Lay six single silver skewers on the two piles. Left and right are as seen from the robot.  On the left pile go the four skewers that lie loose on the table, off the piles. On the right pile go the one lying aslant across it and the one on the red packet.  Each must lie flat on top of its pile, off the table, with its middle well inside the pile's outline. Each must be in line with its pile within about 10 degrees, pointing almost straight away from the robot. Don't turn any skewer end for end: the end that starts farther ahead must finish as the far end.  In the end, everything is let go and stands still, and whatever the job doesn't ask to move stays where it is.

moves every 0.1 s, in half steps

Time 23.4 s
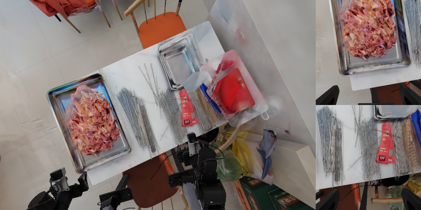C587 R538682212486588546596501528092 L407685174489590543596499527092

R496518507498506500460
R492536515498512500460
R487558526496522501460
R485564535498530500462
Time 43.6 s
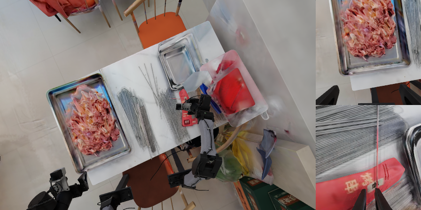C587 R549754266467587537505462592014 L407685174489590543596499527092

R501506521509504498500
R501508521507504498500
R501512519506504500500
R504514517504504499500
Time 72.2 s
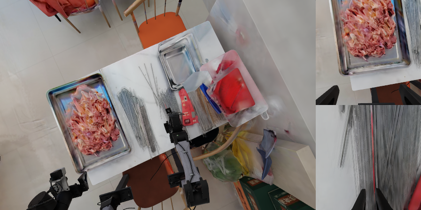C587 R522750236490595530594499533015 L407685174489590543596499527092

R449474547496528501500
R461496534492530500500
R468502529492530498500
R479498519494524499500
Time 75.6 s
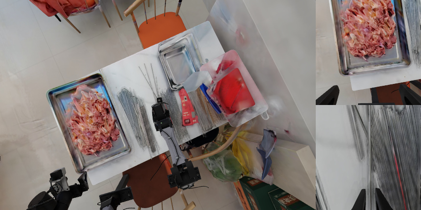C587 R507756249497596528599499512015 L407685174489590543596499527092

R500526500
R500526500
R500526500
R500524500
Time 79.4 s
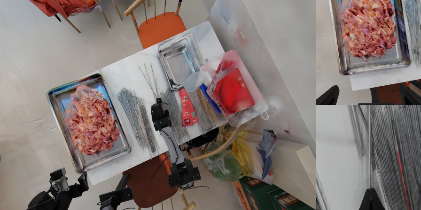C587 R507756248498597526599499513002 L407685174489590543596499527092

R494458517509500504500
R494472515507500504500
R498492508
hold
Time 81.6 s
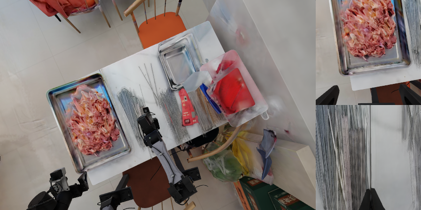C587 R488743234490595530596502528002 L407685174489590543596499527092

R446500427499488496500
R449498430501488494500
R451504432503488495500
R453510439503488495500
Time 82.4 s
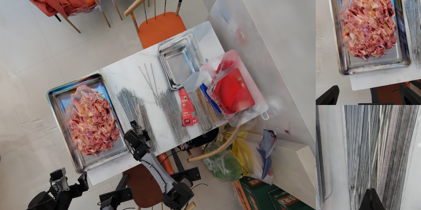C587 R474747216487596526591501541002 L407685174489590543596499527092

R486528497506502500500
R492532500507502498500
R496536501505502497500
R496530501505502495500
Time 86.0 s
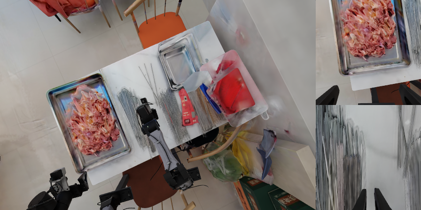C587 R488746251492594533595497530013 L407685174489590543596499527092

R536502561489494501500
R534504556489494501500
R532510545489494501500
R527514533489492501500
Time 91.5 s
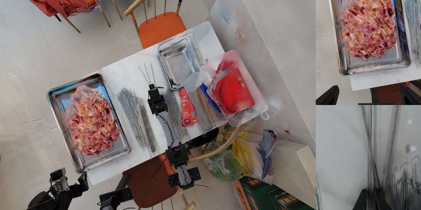C587 R498760271490595529595500532012 L407685174489590543596499527092

R500504498497500497495
R499504498497500497494
R499504498497500497495
R499502498497500497495
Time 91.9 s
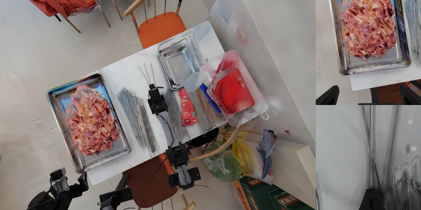C587 R498760271489595529595501532002 L407685174489590543596499527092

hold
R500486498
R500468498
R500450498499500498504
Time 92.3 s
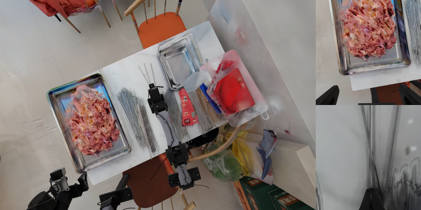C587 R498759271490596528595501532002 L407685174489590543596499527092

R501434496
R500442498
R498452501
R498462501
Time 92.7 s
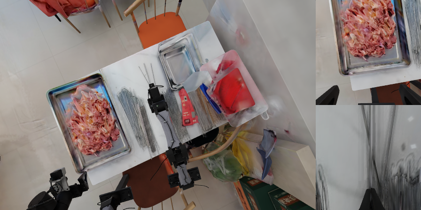C587 R499756270491596525595501532002 L407685174489590543596499527092

R497462505506500501500
R496462509508500502500
R496462509508500502500
R496462509508500502500
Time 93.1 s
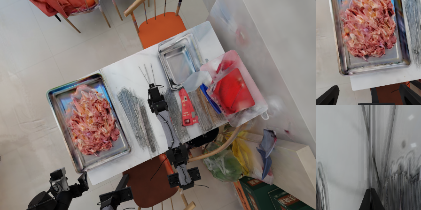C587 R499755270491597524595501532002 L407685174489590543596499527092

R496466509508500502500
R498470508506500501500
R499474506
R501476504
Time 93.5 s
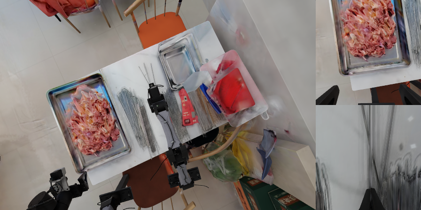C587 R499754270491596525595501532002 L407685174489590543596499527092

R500482502
R500486502
R500496500
R502504499
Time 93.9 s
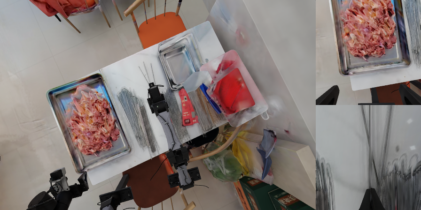C587 R498751271490596527595501532002 L407685174489590543596499527092

R502506499
R500506498
R500506498
R500506498
R500506498
R500506498
R500506498
R500506498
R492492475
R483480452
R473468434500498500500
R457452432506498501500
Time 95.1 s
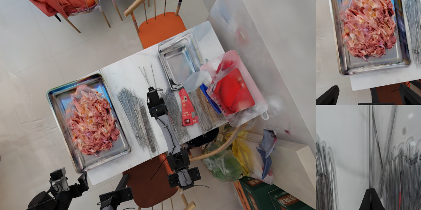C587 R498750262492597523594500533002 L407685174489590543596499527092

R454452437509498504500
R456466437509500504500
R460480437509500504500
R462488437507502504500
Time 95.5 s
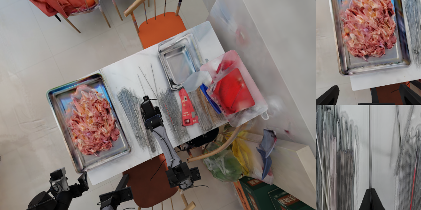C587 R492744248492597523593499537002 L407685174489590543596499527092

R458492436507502504500
R458490438509502506500
R458492436509502506500
R458494436509502506500
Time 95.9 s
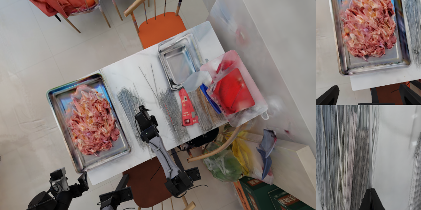C587 R486744235491597523592499539002 L407685174489590543596499527092

R458494436509502506500
R458496436507502506500
R459502434507504506500
R460506437507504506500
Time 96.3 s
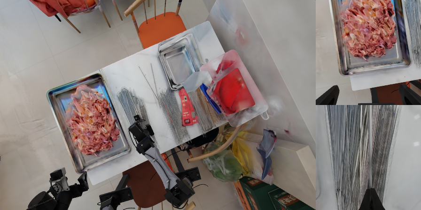C587 R480743222490597524591499542002 L407685174489590543596499527092

R467508451505504505500
R473520467505506505500
R478528480507506506500
R485530486507506504500
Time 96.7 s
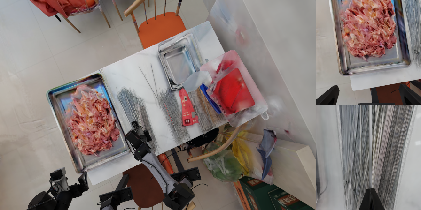C587 R478747214491597524591499542002 L407685174489590543596499527092

R485528494507506506500
R484522504507506506500
R488524507507506506500
R490520506505504505500
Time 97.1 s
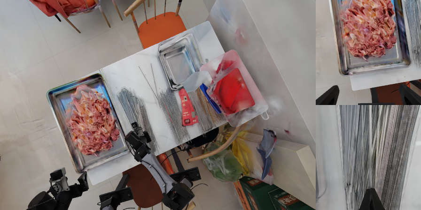C587 R477750213490596525591499541002 L407685174489590543596499527092

R491524504
R491526504
R491528502
R494532500
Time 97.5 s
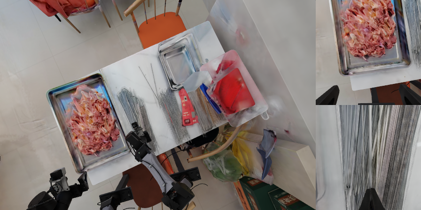C587 R476751214488596526591500541002 L407685174489590543596499527092

R494536500
R494532500
R494530500
R496528501
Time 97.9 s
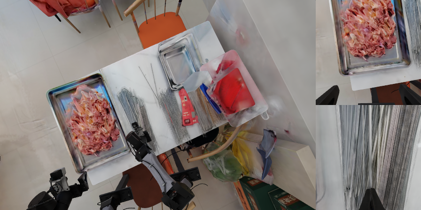C587 R476751214488595527591500541002 L407685174489590543596499527092

R496528499
R496528499
R497530497
R499526498
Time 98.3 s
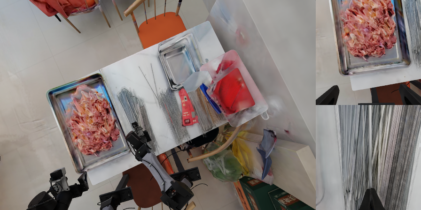C587 R476753214488596527591500541002 L407685174489590543596499527092

R499518498
R498506500
hold
hold
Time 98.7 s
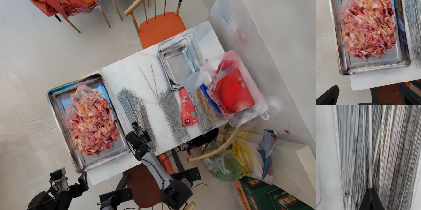C587 R476755214488596527592500540002 L407685174489590543596499527092

hold
hold
R502480500502502499522
R501460502502502499522
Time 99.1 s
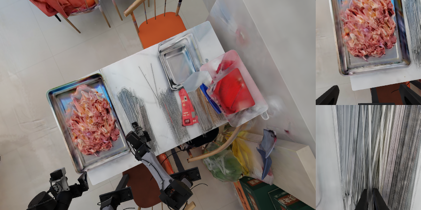C587 R476755214489595527592500540016 L407685174489590543596499527092

R512440534506506501514
R521420565511508505500
R526426587513508505500
R535442599513508505500
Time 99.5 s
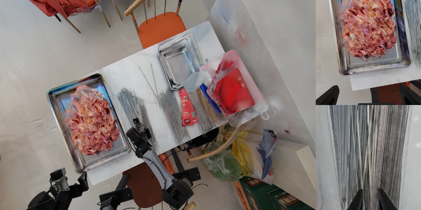C587 R478749222488594532594500535023 L407685174489590543596499527092

R535460593510504502500
R532476588508500500500
R528488585506498500500
R526492585506498500500
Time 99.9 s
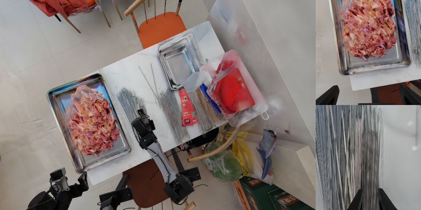C587 R483747236490593536595499530023 L407685174489590543596499527092

R523486590508498502500
R520482596509498504500
R520480596511498507500
R520482596511498507500
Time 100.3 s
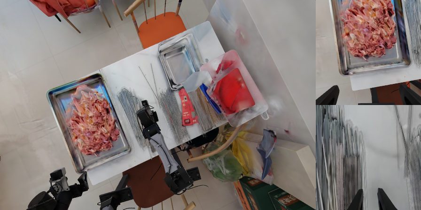C587 R489747250492591540596497527023 L407685174489590543596499527092

R518484595511498507500
R513482596511498507500
R515482598510498509500
R517484597510498509500
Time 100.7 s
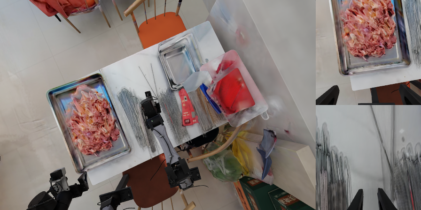C587 R492747264492589545597497523023 L407685174489590543596499527092

R520488594508498508500
R521498588506498508500
R520506585504496507500
R519512573503496505500
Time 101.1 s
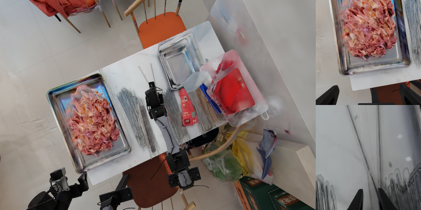C587 R496748279492586550598498520023 L407685174489590543596499527092

R516522560501494504500
R513526547499494504500
R510522535499494504500
R505520528499494504500
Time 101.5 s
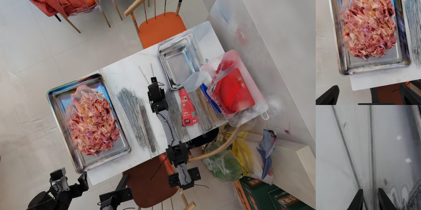C587 R499754286493586551598497519023 L407685174489590543596499527092

R503516519499492504500
R501512519499492506500
R500504516500492506500
R500502516502494507500
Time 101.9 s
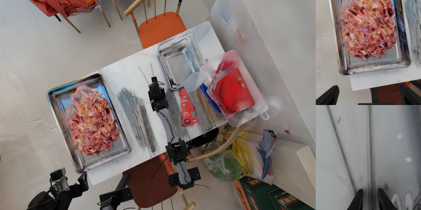C587 R500758287493587549598498519023 L407685174489590543596499527092

R501502515503494505500
R498506516503494505500
R499506514503494505500
R499510514503494505500
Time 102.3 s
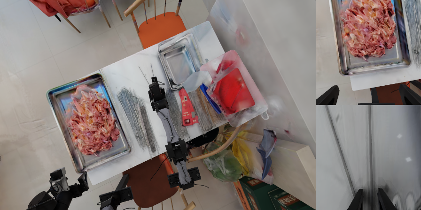C587 R500759287493587549598497519023 L407685174489590543596499527092

R499508514503494505500
R499508514503494505500
R500508510503494505500
R500506510501494504500
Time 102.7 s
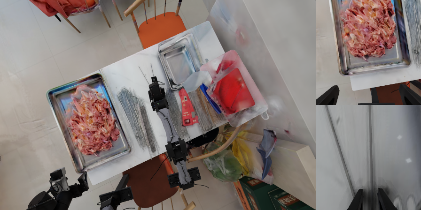C587 R499759288492586550598498519023 L407685174489590543596499527092

R500508508501494504500
R500508506499494504500
R500508506499494504500
R500506506499496504500
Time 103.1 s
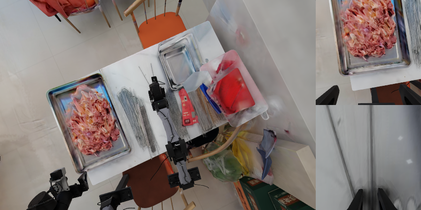C587 R499759289491586550598499521023 L407685174489590543596499527092

R501506504
R501506502
R500506500
R500506498
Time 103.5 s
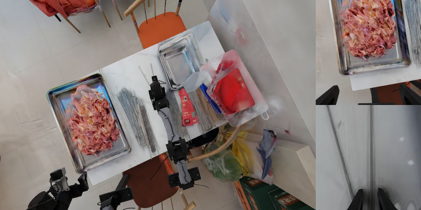C587 R499759290489585551598500522023 L407685174489590543596499527092

R501506496
R501506494
R501506494
R501506494
R501506494
R501506496
R500504498498500500494
R500504500498500500494
